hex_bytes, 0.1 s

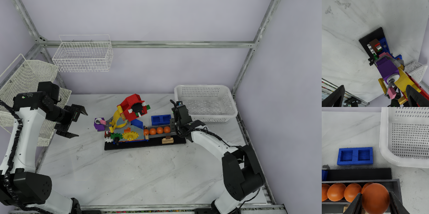R 99 757 537, -7 73 68, 100 1 10, 39. L -337 626 430, 28 91 29, 27 -37 89, 89. Camera 891, 1 76 65, 100 -1 0

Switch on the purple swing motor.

8008008008008008009E87F581881D8277D272D09A
